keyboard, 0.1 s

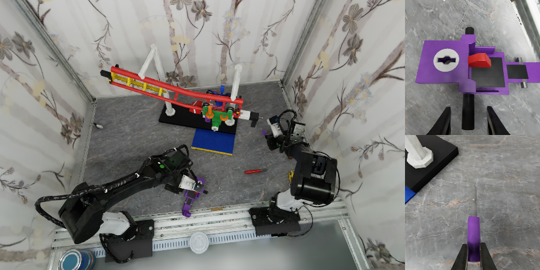R 303 896 514, -31 69 66, 91 0 42, 14. L -97 888 280, 28 96 9, -37 19 -91, 40. Camera 961, -2 86 51, 100 2 0

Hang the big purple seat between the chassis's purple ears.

R> x13
